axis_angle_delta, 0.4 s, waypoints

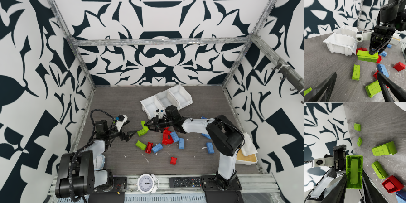R 293 94 123, -1 93 -36, -19 -35 -92, 31. L 292 189 126, 51 -80 -31, -80 -58 19, 92. Camera -97 63 884, 61 0 -79, -1 -100 -1

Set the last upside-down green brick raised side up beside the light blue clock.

right position: -0.2 1.1 3.7; rotation: 0.98 0.17 0.13 16.8; gripper: 2.0
left position: -0.5 -1.5 3.5; rotation: -0.85 -0.33 -0.42 11.8; gripper: 9.2
